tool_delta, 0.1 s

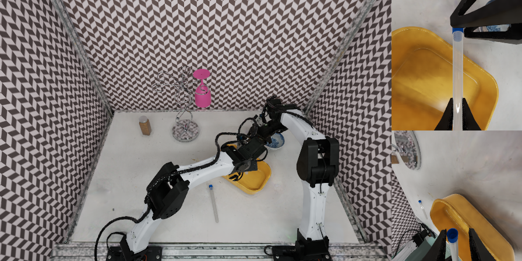R 231 771 550, -60 80 0, 80 60 -8, 33. L 205 772 441, 34 82 46, 94 -32 -12, 12. Camera 878, -1 78 63, 100 1 0

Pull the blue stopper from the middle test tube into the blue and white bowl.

R501497503500500499499 L500500500500500500488
